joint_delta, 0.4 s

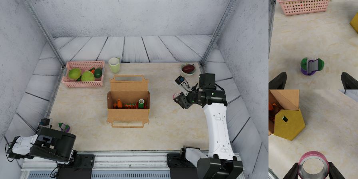R joints -7 66 71 -66 -28 -40, 266 -257 259, 48 41 -77, 65 -76 0, 47. L joints 84 69 34 -70 55 105, 151 407 122, 80 -23 -55, -25 -97 4, 92. Camera -140 -36 950, 55 1 -83, 0 -100 -2

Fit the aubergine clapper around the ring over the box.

R500500500500500500456 L535593465554541586501
